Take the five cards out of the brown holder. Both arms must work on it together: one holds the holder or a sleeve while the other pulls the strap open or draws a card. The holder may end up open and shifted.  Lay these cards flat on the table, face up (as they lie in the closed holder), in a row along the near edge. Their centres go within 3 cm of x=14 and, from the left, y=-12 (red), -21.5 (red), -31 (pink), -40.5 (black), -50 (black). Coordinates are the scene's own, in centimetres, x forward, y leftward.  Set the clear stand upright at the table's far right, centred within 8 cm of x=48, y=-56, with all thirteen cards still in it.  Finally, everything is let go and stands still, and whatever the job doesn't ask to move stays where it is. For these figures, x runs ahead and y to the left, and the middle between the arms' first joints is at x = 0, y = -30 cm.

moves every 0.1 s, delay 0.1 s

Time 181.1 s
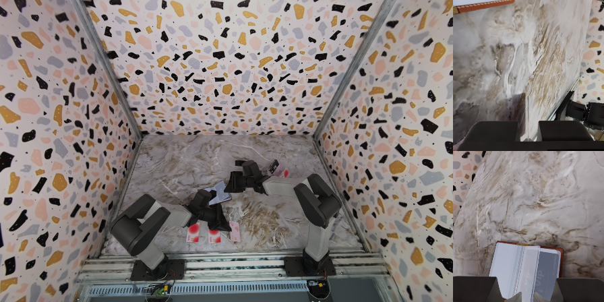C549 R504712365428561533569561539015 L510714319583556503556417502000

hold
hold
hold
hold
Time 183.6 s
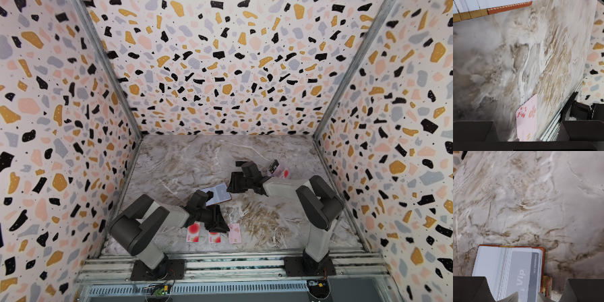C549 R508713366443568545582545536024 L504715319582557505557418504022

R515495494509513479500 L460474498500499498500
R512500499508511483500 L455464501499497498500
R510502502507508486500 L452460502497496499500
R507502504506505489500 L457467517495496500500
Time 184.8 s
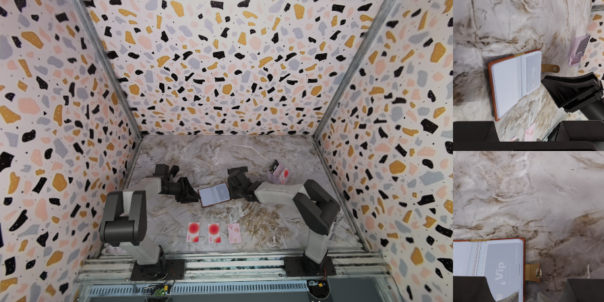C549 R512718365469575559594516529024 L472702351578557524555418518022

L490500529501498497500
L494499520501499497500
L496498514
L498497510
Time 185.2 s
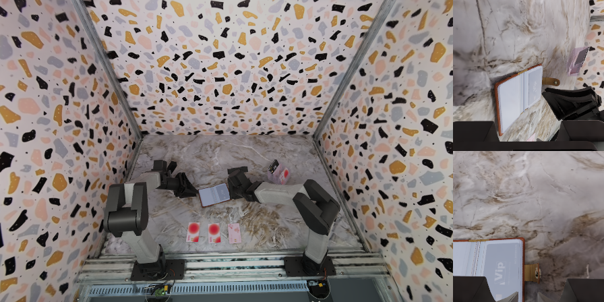C549 R512718365470575559594515529024 L470702356578557526554418519022

L498497509
R498499499 L498497509
L498497509
L498498507
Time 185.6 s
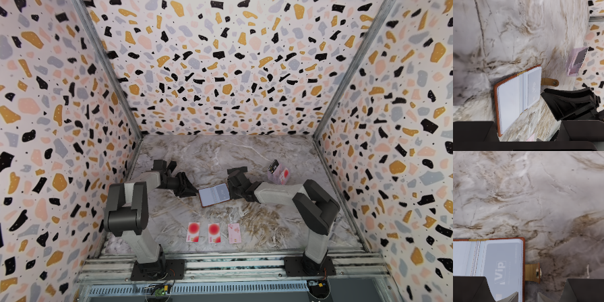C549 R512718365470575559594514530024 L470702357578556526553417519022

L499499504
hold
hold
hold
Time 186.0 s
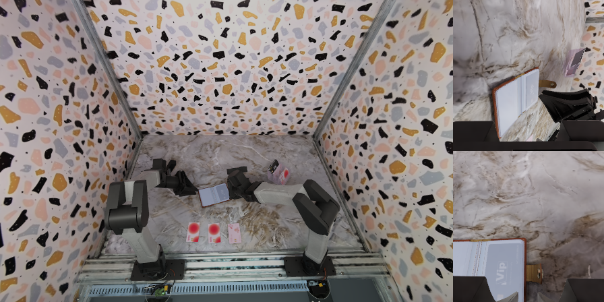C549 R512718365470575559594515530024 L469701358579555526552416518022

hold
R499501499
R497502499
R497504500
R498506500
R499507498
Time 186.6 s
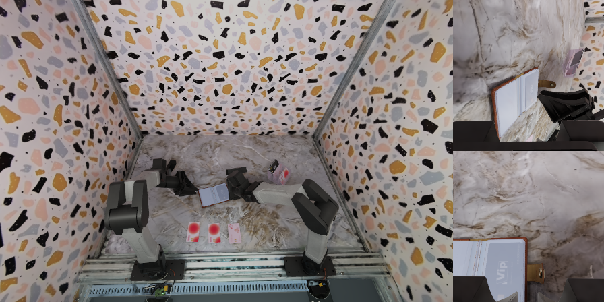C549 R511718365470575559594514530024 L469701359580555526552416518022

R499508496
R497509494501500498500
R496509492501500496500
R493509492502500494500
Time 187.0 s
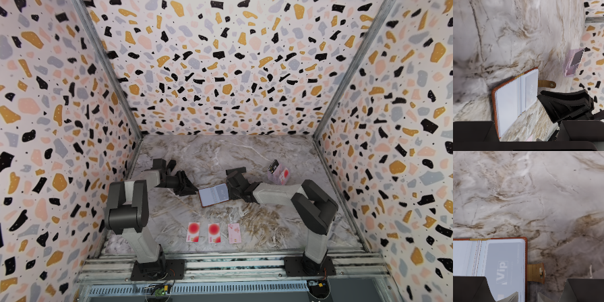C549 R511718365472574561595511530024 L469701359580555526552416518022

R492509492501500492500
R497510493500500493500
R501510495499501492500
R505510495499502491500
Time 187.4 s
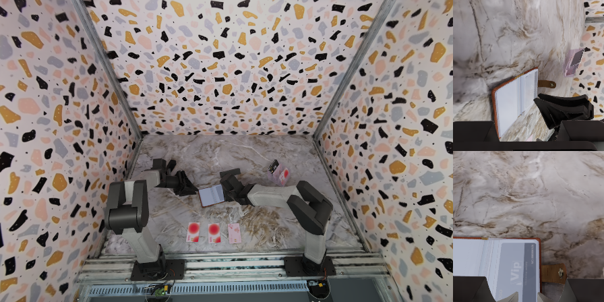C549 R506718363473573562594507532024 L469701359580555526552416518022

R504510496499502492500
R504510496499501494500
R505510497498501496500
R505510497498501497500
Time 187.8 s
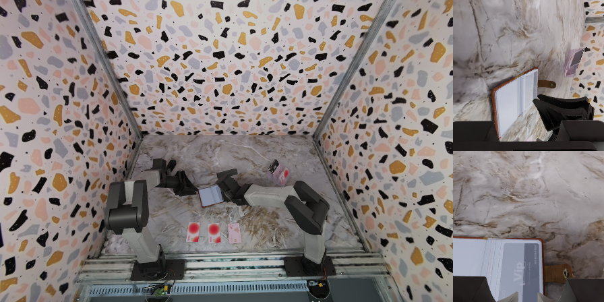C549 R505718363477574564595502532024 L469701359580555526552416518022

R506510497498501497500
R506510497498501497500
R506510497498501497500
R506510497497501497500
R506510497498501498500
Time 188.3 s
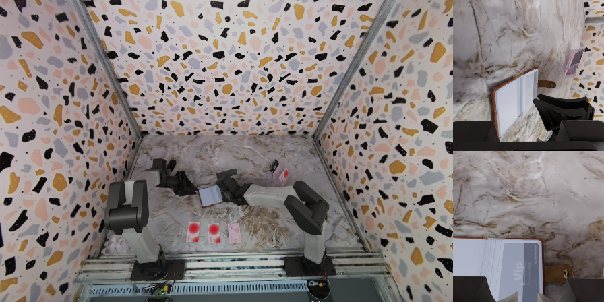C549 R505718363478574564595501532024 L469701359580555526552416518022

R506510497498501498500
R505509498498501498500
R505509497498501498500
R505509498498501498500
R505509498498501498500
R505509497498501498500
R505509498498501498500
R505509497498501498500
R505509498498501498500
R502508495498501498492
R499506493498501498492
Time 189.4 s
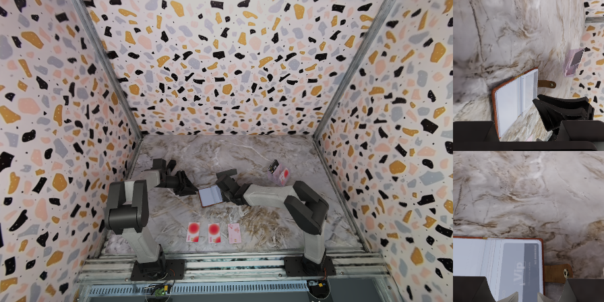C549 R505718363478574564595501532022 L469701359580555526552416518022

R500506494498501498500
R503506495497501498500
R503506495497501498500
R503506495497501499500
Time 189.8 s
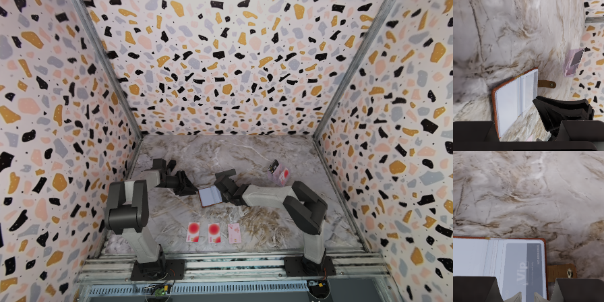C549 R504718363479574564595500531016 L469701359580555526552416518022

R501506496496500503500
R500506496495500507500
R499505496493500511500
R497505495492499515500
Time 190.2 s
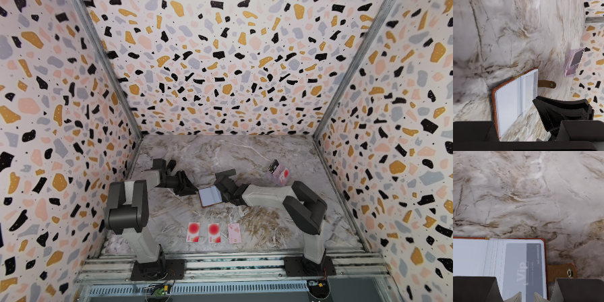C549 R504718363478574564595502530016 L469701359580555526552416518022

R498504496491499519500
R498503496491499520500
R498502496491498520500
R498502496492498519500
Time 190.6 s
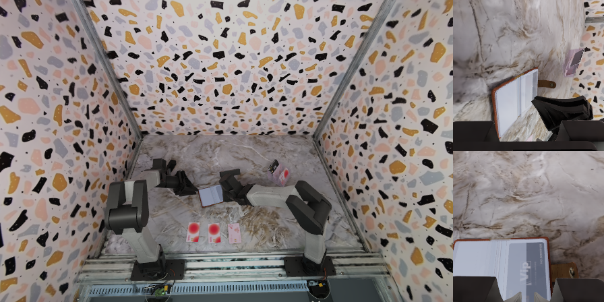C549 R503718362468573560594516529016 L469701359580555526552416518022

R498502496492498519500
R498502496493498518500
R496502496494498516500
R494502495495498514500
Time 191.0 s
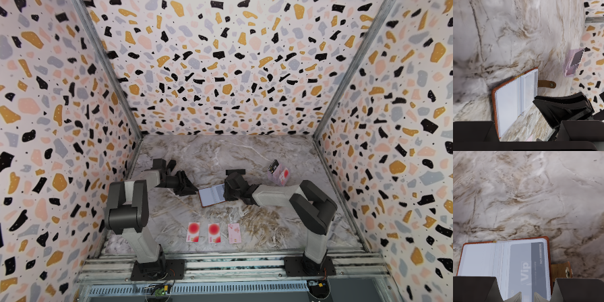C549 R504718362457571556590533528016 L469701359580555526552416518022

R492501495495498513500
R492500494495498513500
R491498492494497514500
R490495491494497515500
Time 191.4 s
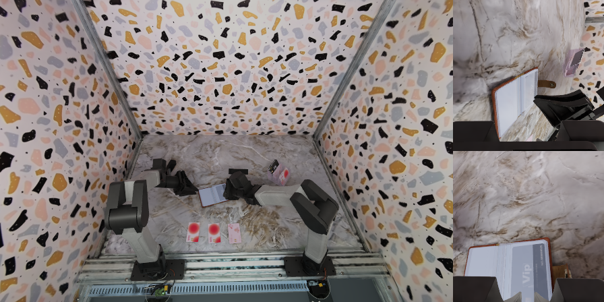C549 R503717363453569555588540526016 L469701359580555526552416518022

R489493490494497515500
R488490489495496515500
R488487490495496515500
R486485489495496516500
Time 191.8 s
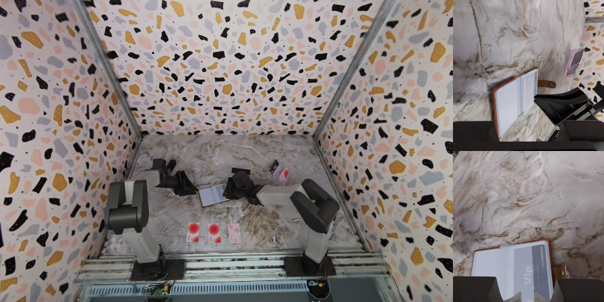C549 R503717364447566554584549522016 L469701359580555526552416518022

R484482488496495514500
R483479488497495511500
R485479491499495509500
R487480493501496508500
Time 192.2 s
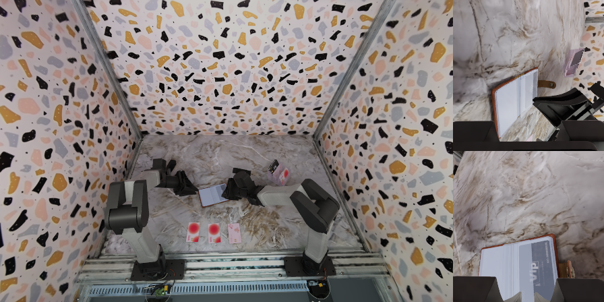C549 R501717361443565550581555520016 L469701359580555526552416518022

R488480495501496508500
R489480496502497507500
R489480497502497507500
R490480497502497507500
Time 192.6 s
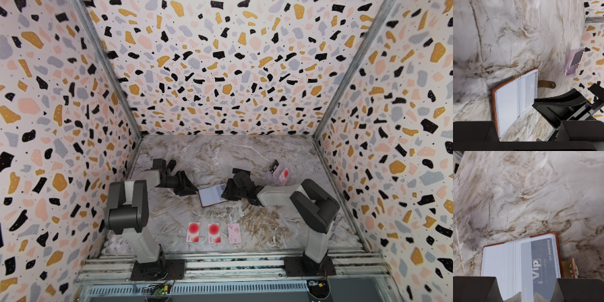C549 R500717361443565549581556520016 L469701359579555526552416518022

R490481498502497507500
R492481500503498506500
R493482502504499505500
R495483503504499504500
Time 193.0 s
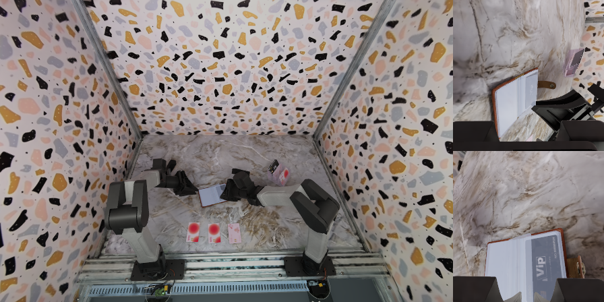C549 R499716359440565547579558521016 L469701359579555526552416518022

R496487504504500504500
R498493504502500502500
R500499502
R502502501
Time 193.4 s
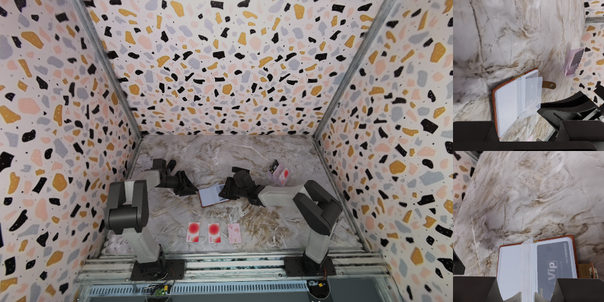C549 R497712360437561549576560524016 L469701359579555526552416518022

R502502501
R502502501
R502502501
R502502501
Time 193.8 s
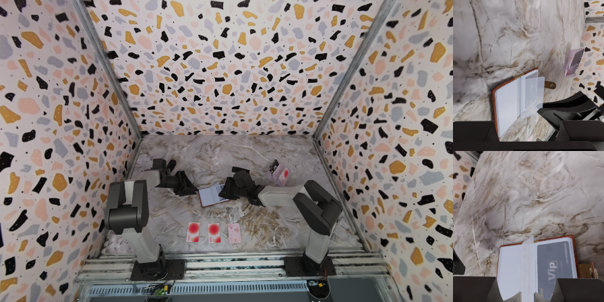C549 R497712360437561549576560524016 L469701359579555526552416518022

R502502501
R501502500
R501502500
R501502500
R496499498
R491496495
R486493495500501498500
R481490493
R477489493501501496500
R478492495502502494500
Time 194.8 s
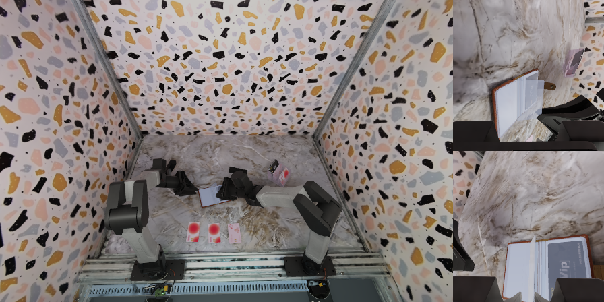C549 R493709358436560547575560526016 L469701359579555526552416518021

R479495496502504491500
R480500496501504490500
R482505496500505488500
R486511495499505487500
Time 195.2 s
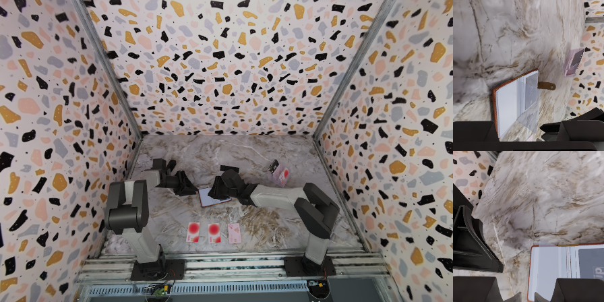C549 R482701355435558549576558530016 L469701359579555526552416518021

R492511496499505486500
R497507497499505485500
R511502503499505488500
R524499508499505490500
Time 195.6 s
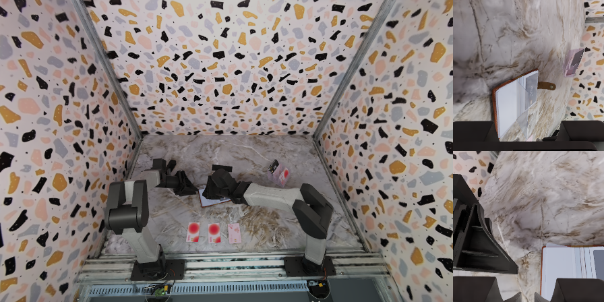C549 R478698354439562550579553530016 L469701359579555526552416518021

R543503512501504483500
R557498517505504476500
R566498522509503472500
R569500523511502470500
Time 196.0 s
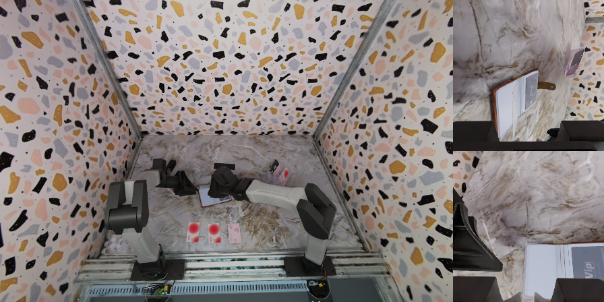C549 R487699356449569551586542529016 L469701359579555526552416518021

R563507521509501474500
R558515518507501477500
R547525512505501483500
R538531507503501487500
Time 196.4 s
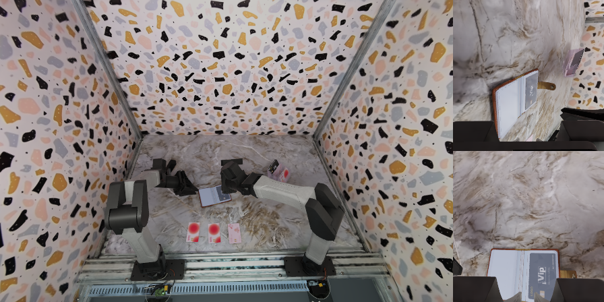C549 R502700362463573557592523530016 L469701359579555526552416518021

R525528505502500492500 L510498503
R512518509504500497500 L520496506
R504512512506501500500 L530495510
R500514511506501500500 L538494511
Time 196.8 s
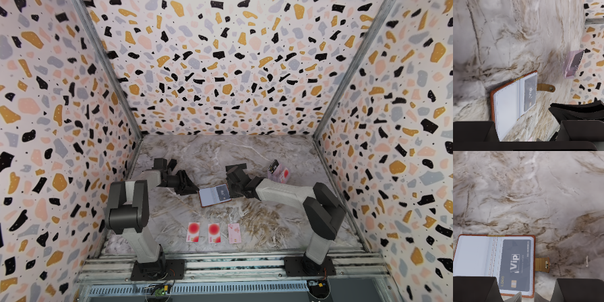C549 R511709361469578555594515530016 L472701360579555526552417518021

R501517509504501499500 L538497512
R502520509504501499500 L534500514
R502522508503501498500 L521510512
R504526507502501497500 L509518508499497500500
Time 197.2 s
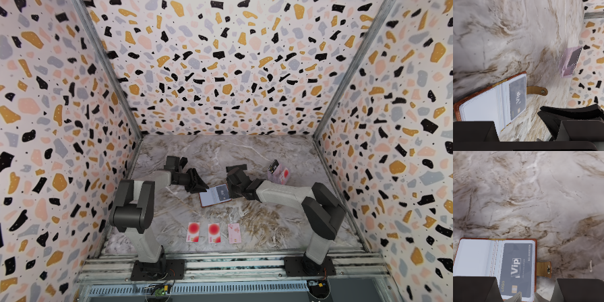C549 R510711362467575558593517531016 L484702362580555525553416516021

R504525506501501496500 L500521504
R504522506502501496500 L496522498
R504519506502501497500 L494521493
R505518506502501497500 L492521490
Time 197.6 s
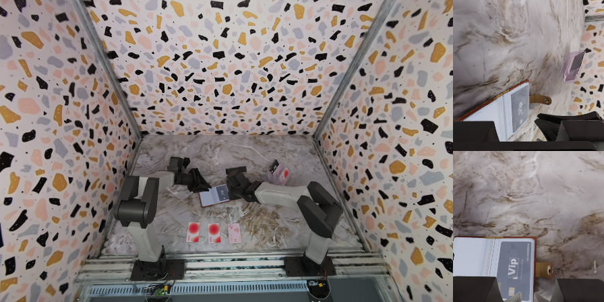C549 R510714362467575557593517531016 L484706365579555527552416516021

R505517505502501496500 L493518490
R505516505501501496500 L494515490
R506515505501501496500 L497511490
R506515505501501496500 L498509489
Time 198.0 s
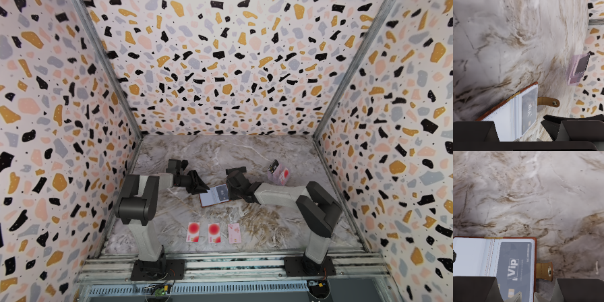C549 R509715362467574558593518531016 L482709365578555528552417517021

R506514505501501496500 L500508489
R506515504501501496500 L500508488
R507513503501502496500 L500507488
R506508503501502497500 L500507488497501499500
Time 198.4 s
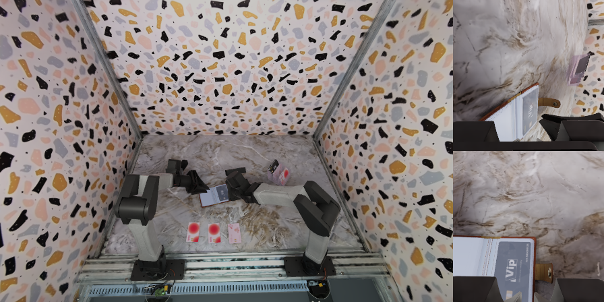C549 R510717363468575558593516532016 L482710365578555528553417517021

R503501504 L500506490
R501499504 L500502494
R500499502 L501500498
L501498499
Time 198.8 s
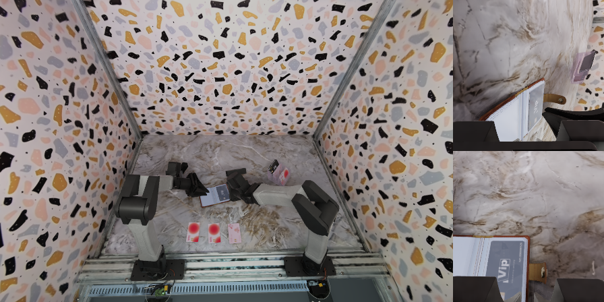C549 R511719363470575559594514530016 L481712363578556527553417519021

R498499500 L501498499
R498499500
R498499500
R498499500
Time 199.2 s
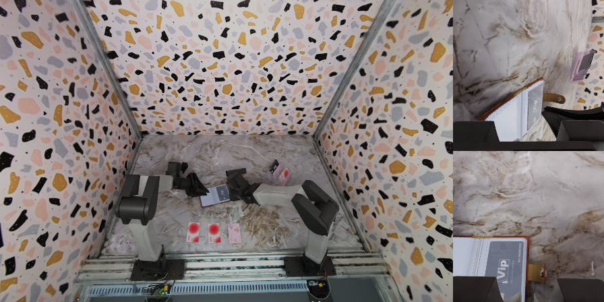C549 R511719364470575559594513530016 L482711362579555526552417518021

R498499500
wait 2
R498499500
R498502500
R498505500
R498507498
R498508496500500499500
R497509493501500495500
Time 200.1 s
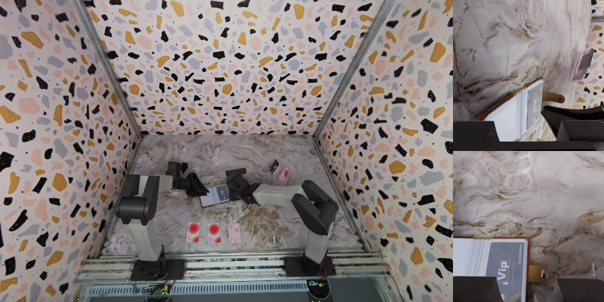C549 R511719364470574560594514530016 L482711362579555526552417518021

R497510492501500492500
R495509491502500490500
R494509490501500489500
R498510488499499490500
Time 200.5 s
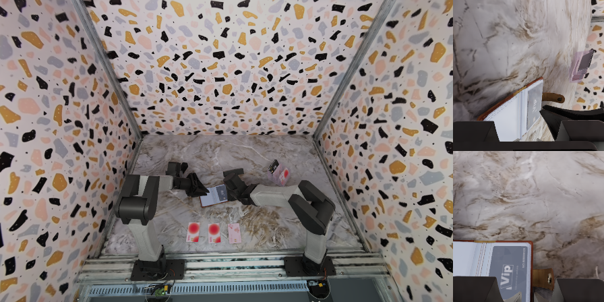C549 R509719365473573564595509530016 L482711362579555526552417518021

R499510487497499491500
R500510486496499492500
R499510486496499493500
R499510486496498494500
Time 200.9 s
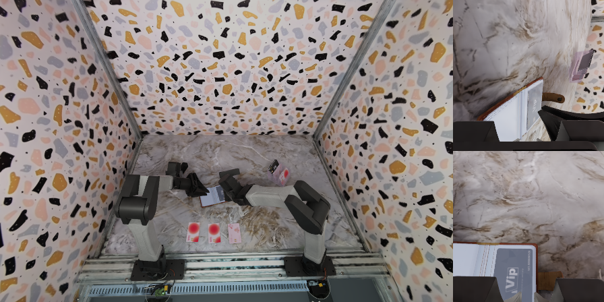C549 R507719365478572566596502529016 L482711362579555526552417518021

R498509486495498495500
R498509487495498496500
R498509487495498497500
R498509486495498497500
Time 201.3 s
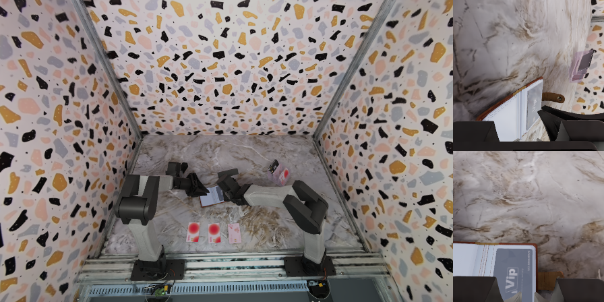C549 R507719365480572566596500529016 L482711362579555526552417518021

R499509486495498498500
R499509486495498498500
R499509486495498498500
R499509487495498498500
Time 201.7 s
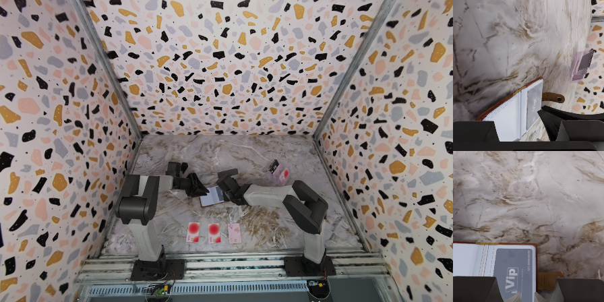C549 R507719365480572566596500529016 L482711362579555526552417518021

R499509487495498498500
R500509488495498498500
R501509489495498498500
R502509491495498498500
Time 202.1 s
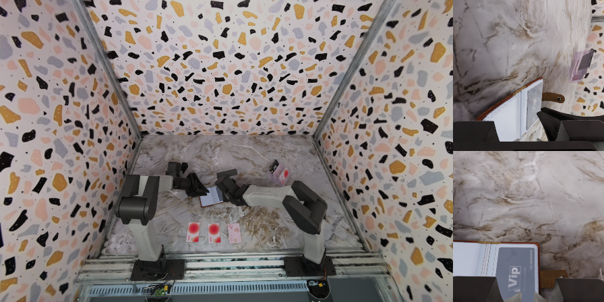C549 R506719364481572566596500528016 L482711362579555526552417518021

R503508491496498498500
R503508492496498498500
R503508492496498498500
R503508492496498498500
R503507492496498498500
R503507492496498498500
R503507492496498498500
R503507492496498498500
R503507492496498498500
R503507492496498498500
R503507492496498498500
R503502494496498498508
R503496496496498498508
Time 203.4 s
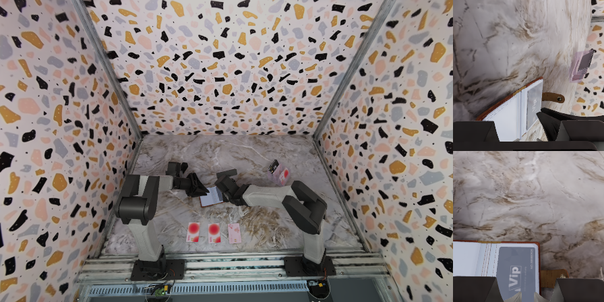C549 R506719364481573566596499528017 L482711362579555526552417518021

R506492497496498501506
R509488500496499504500
R516486503496499509500
R522485504496499512500
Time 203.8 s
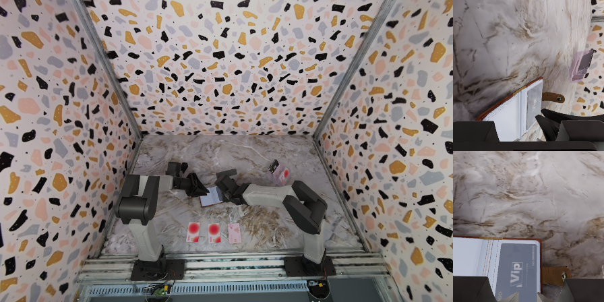C549 R506719363479575562595501530022 L482711362579555526552417518021

R521486505498500510500
R521487512501502509500
R518485519504503508500
R520486520506504507500
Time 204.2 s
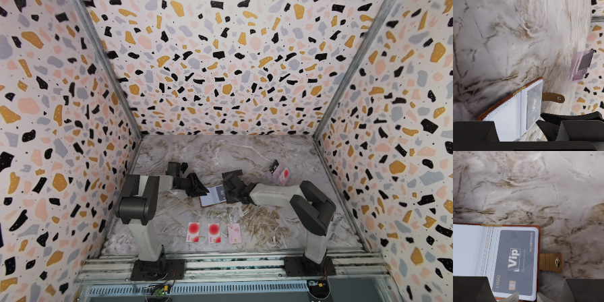C549 R509719359468579553593515533023 L482711362579555526552417518021

R517488520507505503500
R514490519509505500500
R511489521510505499500
R509490521510506498500
